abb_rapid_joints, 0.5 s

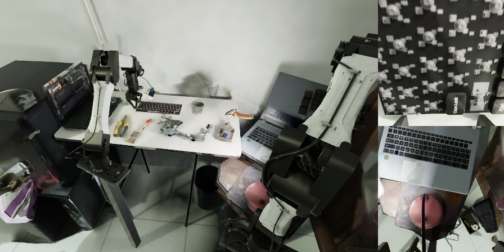R joints -13 76 96 -83 -5 -11, 273 -360 312, 47 -3 -88, -3 -100 1, 95. L joints 22 137 111 -65 0 92, 421 480 14, -2 0 -100, -94 -33 2, 62. Camera -290 -236 663, 67 36 -65, 47 -88 0
T_ROB_R: MoveAbsJ [-13.4,75.9,96.4,-82.9,-4.8,-11.0], vmax, fine, tool0;
T_ROB_R: g_MoveTo 94.6;
T_ROB_L: MoveAbsJ [22.0,137.0,111.2,-65.4,-0.2,92.1], vmax, fine, tool0;
T_ROB_L: g_MoveTo 61.5;

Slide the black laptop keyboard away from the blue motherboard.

T_ROB_L: MoveAbsJ [12.9,137.3,111.0,-64.8,0.1,81.3], vmax, fine, tool0;
T_ROB_L: g_MoveTo 61.9;
